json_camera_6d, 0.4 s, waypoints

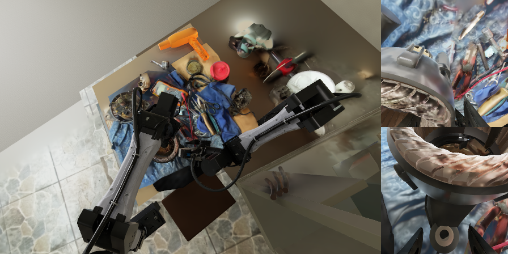R -10 98 747, -76 -5 65, 9 -100 2, 56. L -80 24 690, 6 11 99, 57 -82 6, 49. Camera 780, 0 -20 -98
{"right": {"position": [-0.010, 0.098, 0.747], "rotation": [-0.643, -0.073, -0.762, 0.086, -0.996, 0.023], "gripper": 0.056}, "left": {"position": [-0.080, 0.024, 0.690], "rotation": [-0.818, -0.564, 0.114, 0.572, -0.818, 0.058], "gripper": 0.049}}

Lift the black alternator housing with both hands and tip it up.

{"right": {"position": [-0.010, 0.098, 0.747], "rotation": [-0.643, -0.072, -0.762, 0.086, -0.996, 0.022], "gripper": 0.055}, "left": {"position": [-0.080, 0.025, 0.693], "rotation": [-0.817, -0.564, 0.117, 0.574, -0.816, 0.067], "gripper": 0.050}}
